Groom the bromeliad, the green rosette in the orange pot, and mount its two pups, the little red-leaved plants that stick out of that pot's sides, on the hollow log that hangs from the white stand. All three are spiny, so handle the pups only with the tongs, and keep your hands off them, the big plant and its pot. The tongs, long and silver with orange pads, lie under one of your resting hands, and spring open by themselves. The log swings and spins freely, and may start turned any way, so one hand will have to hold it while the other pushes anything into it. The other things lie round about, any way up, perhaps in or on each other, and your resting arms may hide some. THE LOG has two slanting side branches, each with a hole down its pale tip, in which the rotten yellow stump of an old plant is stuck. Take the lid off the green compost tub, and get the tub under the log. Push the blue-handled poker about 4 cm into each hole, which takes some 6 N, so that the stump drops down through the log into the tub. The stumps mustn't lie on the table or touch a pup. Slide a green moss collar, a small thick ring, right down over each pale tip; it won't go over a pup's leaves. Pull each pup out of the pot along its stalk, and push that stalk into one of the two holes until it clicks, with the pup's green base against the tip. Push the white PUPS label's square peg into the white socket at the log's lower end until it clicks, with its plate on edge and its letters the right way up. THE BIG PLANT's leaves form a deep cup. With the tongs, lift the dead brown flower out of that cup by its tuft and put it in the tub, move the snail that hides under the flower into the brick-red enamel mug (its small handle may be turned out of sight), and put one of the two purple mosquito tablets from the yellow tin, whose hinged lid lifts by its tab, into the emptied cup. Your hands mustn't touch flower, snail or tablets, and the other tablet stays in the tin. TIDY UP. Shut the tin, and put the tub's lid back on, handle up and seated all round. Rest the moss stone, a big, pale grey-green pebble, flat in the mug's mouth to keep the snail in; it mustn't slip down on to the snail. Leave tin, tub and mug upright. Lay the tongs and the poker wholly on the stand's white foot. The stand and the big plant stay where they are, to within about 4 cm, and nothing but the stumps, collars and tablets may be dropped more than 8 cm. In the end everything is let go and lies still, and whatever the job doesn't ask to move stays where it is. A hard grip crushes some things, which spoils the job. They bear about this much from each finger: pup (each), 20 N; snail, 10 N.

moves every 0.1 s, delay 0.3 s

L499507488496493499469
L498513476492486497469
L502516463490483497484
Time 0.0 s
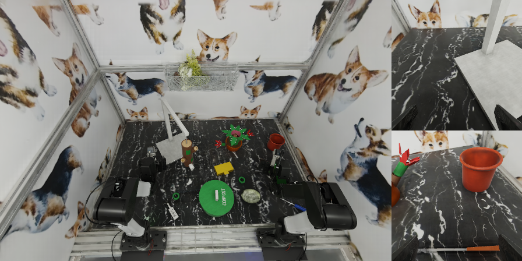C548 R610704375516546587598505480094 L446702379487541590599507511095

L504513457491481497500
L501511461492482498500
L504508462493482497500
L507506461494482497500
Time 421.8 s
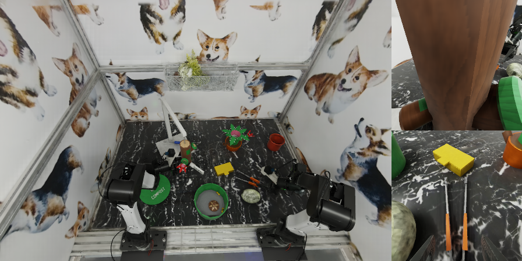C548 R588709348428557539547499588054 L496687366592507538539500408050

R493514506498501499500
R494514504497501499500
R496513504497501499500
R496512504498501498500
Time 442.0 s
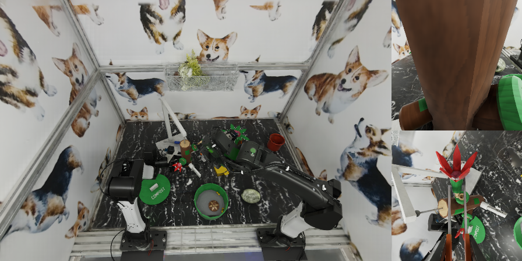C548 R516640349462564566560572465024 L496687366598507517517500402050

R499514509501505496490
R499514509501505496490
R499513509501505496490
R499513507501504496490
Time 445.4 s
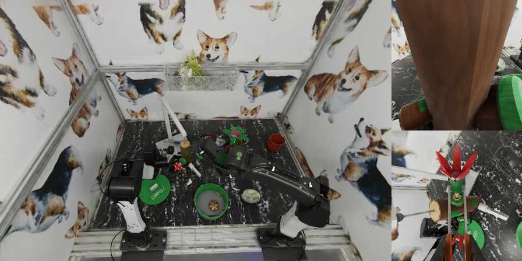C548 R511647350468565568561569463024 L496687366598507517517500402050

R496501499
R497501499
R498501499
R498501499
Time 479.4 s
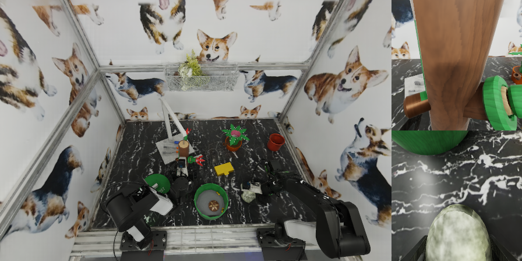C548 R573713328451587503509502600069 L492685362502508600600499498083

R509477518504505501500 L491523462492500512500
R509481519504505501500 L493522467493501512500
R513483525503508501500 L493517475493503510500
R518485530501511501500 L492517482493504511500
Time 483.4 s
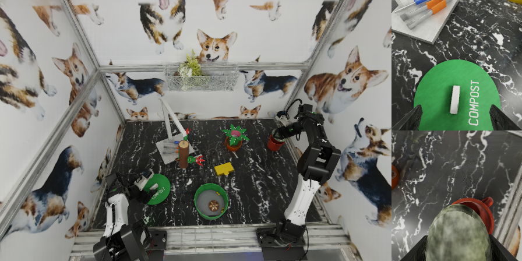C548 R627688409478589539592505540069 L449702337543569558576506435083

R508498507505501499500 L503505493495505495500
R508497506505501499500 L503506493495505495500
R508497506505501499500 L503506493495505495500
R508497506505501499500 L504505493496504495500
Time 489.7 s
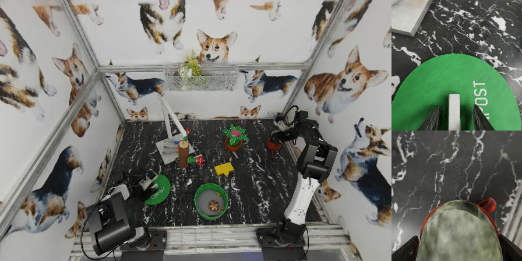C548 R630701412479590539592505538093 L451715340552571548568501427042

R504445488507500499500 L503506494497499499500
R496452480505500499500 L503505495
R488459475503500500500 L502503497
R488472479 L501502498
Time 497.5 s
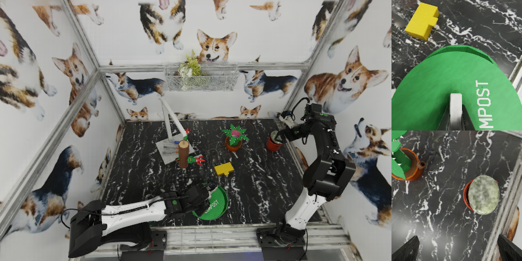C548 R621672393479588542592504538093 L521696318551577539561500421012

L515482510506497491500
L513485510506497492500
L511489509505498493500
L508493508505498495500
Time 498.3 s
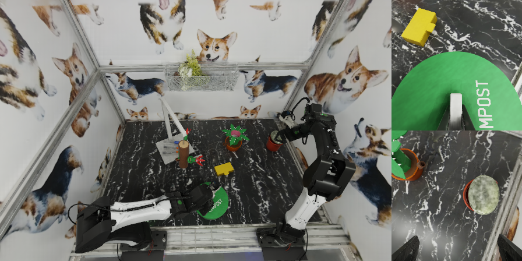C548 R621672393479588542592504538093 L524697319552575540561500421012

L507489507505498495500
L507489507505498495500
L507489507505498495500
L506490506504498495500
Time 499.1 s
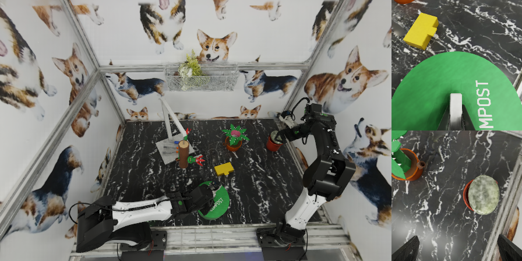C548 R621672393479588542592504538093 L526697321554573543562500422012

hold
hold
L501501500500500498500
L503504500500500497500
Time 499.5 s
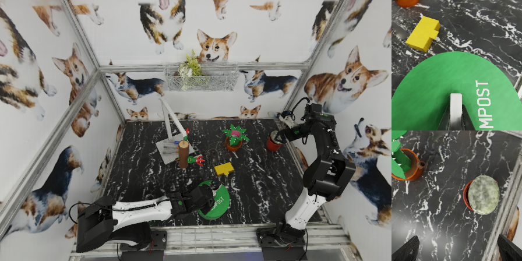C548 R621672393479588542592504538093 L526696321554572544563501422012

L502508500
L501510500
L501510500
L500510500498500500500
L500512499
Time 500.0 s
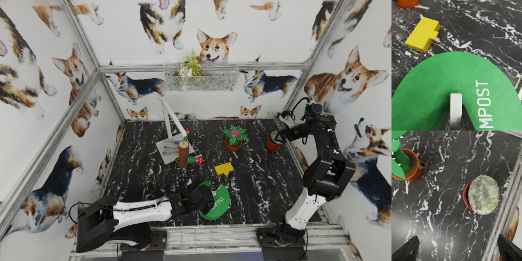C548 R621672393479588542592504538093 L526697321555570545563500422012

L499513499
L499513498498500502500
L499510499
L500506499
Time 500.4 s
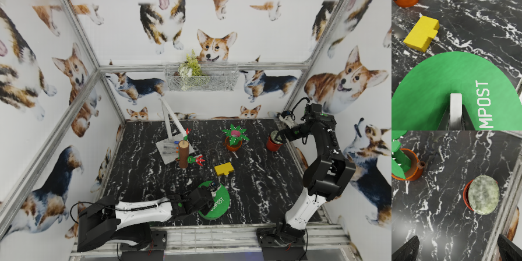C548 R621672393479588542592504538093 L526699321556570545563500422012

L500504500
L500504499
L500504499
L500503499
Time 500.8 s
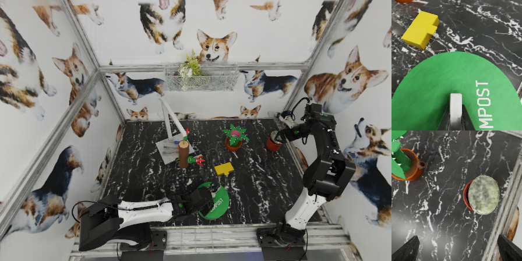C548 R621672393479588542592504538093 L526701321555571545563500422012

L500503499
hold
hold
hold
hold
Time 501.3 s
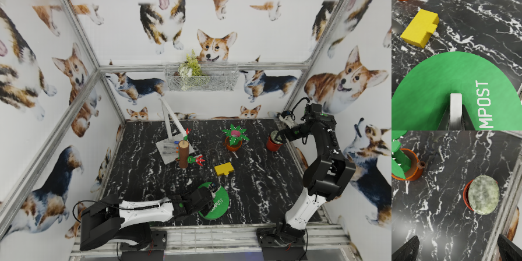C548 R621672393479588542592504538093 L526702321554571544563500423012

L500500500500501500529
L500500500500501500529
L499501500500501500518
L499501499
L498502499
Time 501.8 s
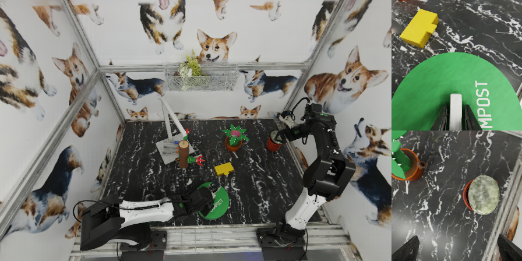C548 R621672393479588542592504538093 L526702321555571544563499422031

hold
hold
hold
hold
hold
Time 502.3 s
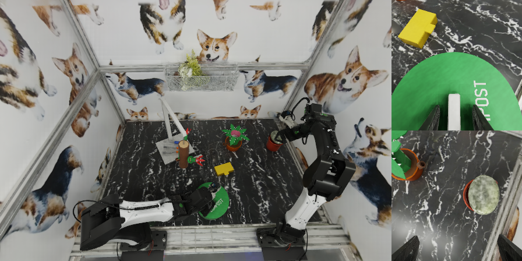C548 R621672393479588542592504538093 L526702321555571543563499422040

L489495495499499503500
L479490489498499507500
L473478486498498507500
L473470485498498506500
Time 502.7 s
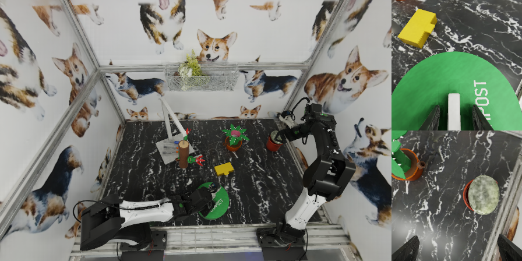C548 R621672393479588542592504538093 L526702321555571543562499422040

L477460488499498503500
L479454489500497501500
L484453491501497498500
L488453493501498496500
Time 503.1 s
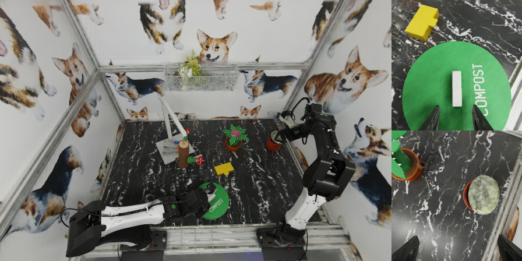C548 R621672393479588542592504538093 L519696316553574542561501421040

L491469497501497498500
L494483500
L496494500
L497495501
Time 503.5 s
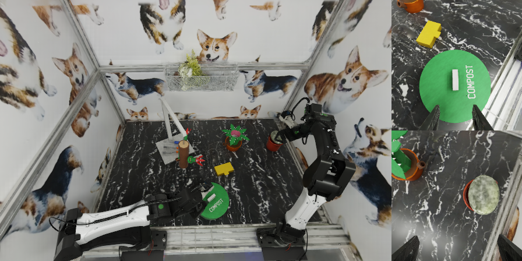C548 R621672393479588542592504538093 L516681313556571543561499421040

L499493502
L500492503
L501492503
L501495502
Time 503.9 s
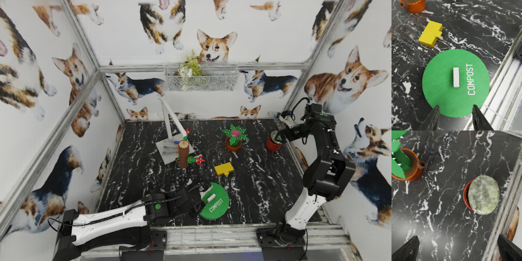C548 R621672393479588542592504538093 L515680313555572543561500421040

hold
hold
hold
hold
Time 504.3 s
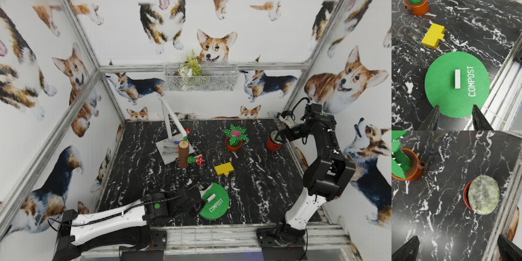C548 R621672393479588542592504538093 L515678313555571544563500422040

hold
hold
hold
hold
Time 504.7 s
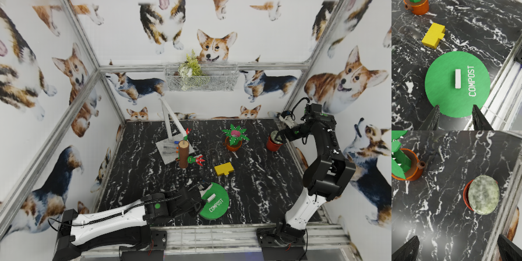C548 R621672393479588542592504538093 L515678313555571544563500423040

hold
hold
hold
hold
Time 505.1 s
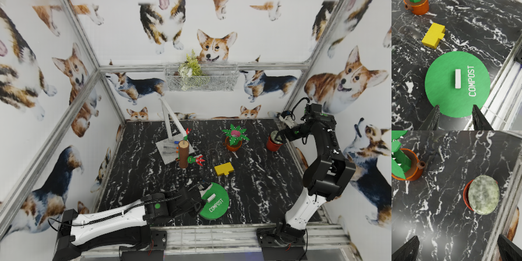C548 R621672393479588542592504538093 L515678313555571544563500423040

hold
hold
hold
hold
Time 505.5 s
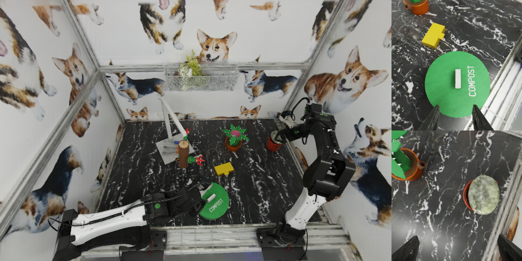C548 R621672393479588542592504538093 L515678313555571544563500423040

done
